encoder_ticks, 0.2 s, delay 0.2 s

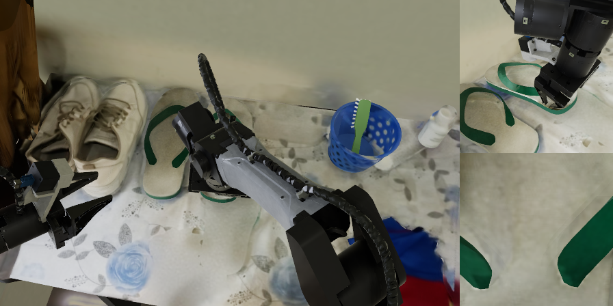R joints 43 129 101 -49 10 39, 375 4 40, 29 3 -96, 6 -100 -1, 75. L joints -7 42 16 9 37 15, 257 177 194, 69 -69 -23, -72 -69 -9, 44. Camera -8 -74 799, 51 9 -85, 16 -99 0
2539,3517,3202,1494,2165,2491,75,1973,2522,2235,2150,2470,2222,44

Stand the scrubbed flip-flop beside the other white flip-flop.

2543,3527,3213,1499,2203,2493,34,2001,2477,2272,2039,2467,2171,45
